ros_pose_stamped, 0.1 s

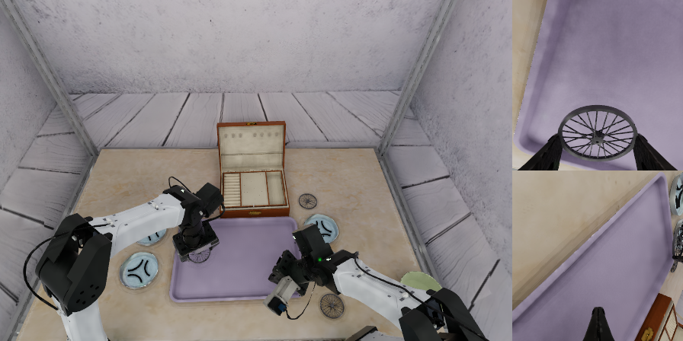R 200 -107 64, 16 62 -77, 44 65 62, 0. L 274 98 66, 0 -1 -100, 49 -87 1, 64. Camera -120 -51 869, 66 -2 -75, -1 -100 1
right_pose: {position: {x: 0.1999, y: -0.1074, z: 0.0638}, orientation: {x: -0.244, y: -0.907, z: -0.343, w: 0.002}}
right_gripper: {position: 0.0000}
left_pose: {position: {x: 0.2744, y: 0.0981, z: 0.0664}, orientation: {x: 0.967, y: 0.254, z: 0.001, w: 0.007}}
left_gripper: {position: 0.0638}

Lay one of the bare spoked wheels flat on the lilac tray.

right_pose: {position: {x: 0.1999, y: -0.1073, z: 0.0640}, orientation: {x: -0.245, y: -0.907, z: -0.342, w: 0.002}}
left_pose: {position: {x: 0.3023, y: 0.0683, z: 0.0664}, orientation: {x: 0.966, y: 0.257, z: 0.002, w: 0.002}}
left_gripper: {position: 0.0582}
